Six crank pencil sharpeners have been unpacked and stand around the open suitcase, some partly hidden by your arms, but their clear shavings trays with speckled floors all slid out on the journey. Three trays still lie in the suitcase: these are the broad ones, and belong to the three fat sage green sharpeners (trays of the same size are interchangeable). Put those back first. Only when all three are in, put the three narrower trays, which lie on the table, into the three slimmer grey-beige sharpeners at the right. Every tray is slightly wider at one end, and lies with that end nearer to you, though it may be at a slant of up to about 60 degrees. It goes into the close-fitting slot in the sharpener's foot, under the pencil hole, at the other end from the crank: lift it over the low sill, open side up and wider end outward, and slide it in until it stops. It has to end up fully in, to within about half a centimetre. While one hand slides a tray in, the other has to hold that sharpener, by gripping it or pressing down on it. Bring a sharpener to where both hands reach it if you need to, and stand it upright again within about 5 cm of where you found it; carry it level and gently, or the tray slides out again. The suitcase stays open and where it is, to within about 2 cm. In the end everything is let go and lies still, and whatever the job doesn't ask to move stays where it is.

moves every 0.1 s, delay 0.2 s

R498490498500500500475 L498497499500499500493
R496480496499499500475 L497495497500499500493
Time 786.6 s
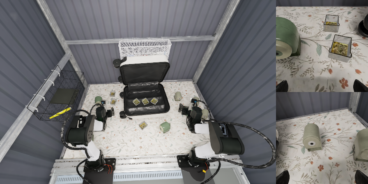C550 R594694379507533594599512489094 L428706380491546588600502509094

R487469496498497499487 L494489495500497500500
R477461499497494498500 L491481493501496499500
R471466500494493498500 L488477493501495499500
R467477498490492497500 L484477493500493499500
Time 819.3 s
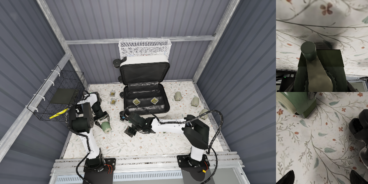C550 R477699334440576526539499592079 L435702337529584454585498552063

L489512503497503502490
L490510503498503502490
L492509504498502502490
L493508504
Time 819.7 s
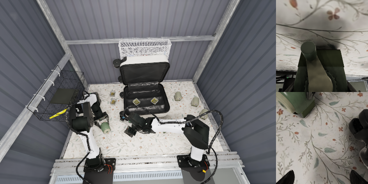C550 R477699334440576526539499592079 L433703336529583452586499551063

L493507504
L493507504
L493507504
L494506503
L496504501
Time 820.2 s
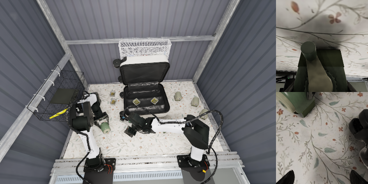C550 R477699334440576526539499592079 L432704337528583451587500550063

L498502501
L499502501
L499502501
hold
L499502501
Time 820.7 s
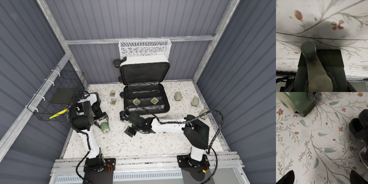C550 R477699334440576526539499592079 L432705337528582450587501550063

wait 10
L499501501501500500515
L499501500501500500515
L500500500501500500511
L503497498
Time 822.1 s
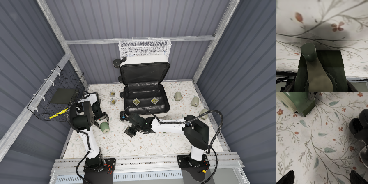C550 R477699334440576526539499592079 L431706338527583451587501549071

L504495496
L504495496
L504496496504500502500
L503497496509500505500
L502496499516499508500
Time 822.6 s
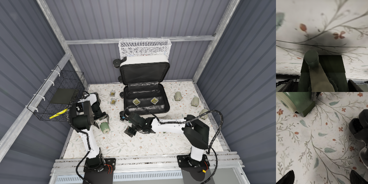C550 R477699334440576526539499592079 L430707338526584451587501549076

L500496505522499511500
L499498509525499512500
L498501511526499513500
L497502514526498513500
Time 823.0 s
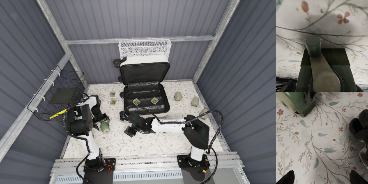C550 R477699334440576526539499592079 L432706334521590461587501549076

L497502516527498514500
L496501517527498514500
L496500518528498514500
L495499519528497514500
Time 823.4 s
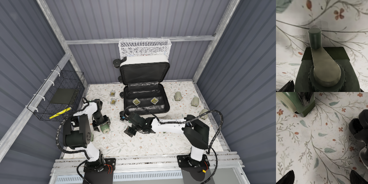C550 R477699334440576526539499592079 L432707333509598481588501548076

L494498520529497514500
L494497521529497513500
L494495521530497513500
L494494522530497513500
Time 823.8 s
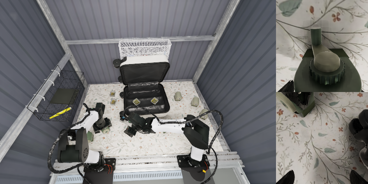C550 R477699334440576526539499592079 L432708332497600503588502547076

L495493521530496514500
L495491523531496513500
L495489523532496513500
L494487524533495512500
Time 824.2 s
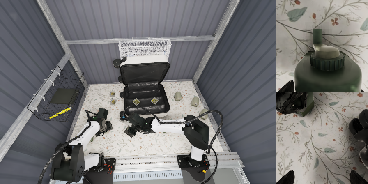C550 R477699334440576526539499592079 L432709331485596524589503546076

L495485524533495512500
L495484524533495512500
L496482524534495511500
L496480523535494511500
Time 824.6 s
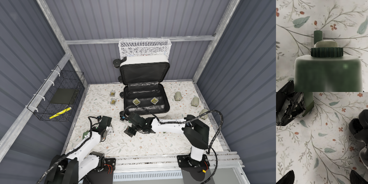C550 R477699334440576526539499592079 L432711331473586544589504545076

L497477523536494510500
L498476522535494509500
L498474522534494507500
L499473521528494503500
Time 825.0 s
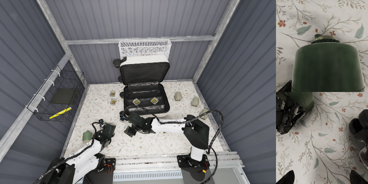C550 R477699334440576526539499592079 L431713332464571561589508545076

L499473520523494499500
L501475518518495497500
L501480514514496497500
L501484511511497498500
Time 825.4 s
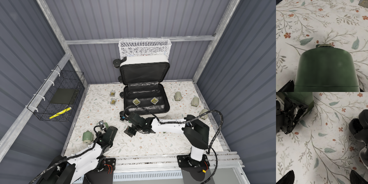C550 R477699334440576526539499592079 L430711334459558571588506547076

L501486510510497498500
L502488509509498498500
L502491507507499498500
L502494505504499498500
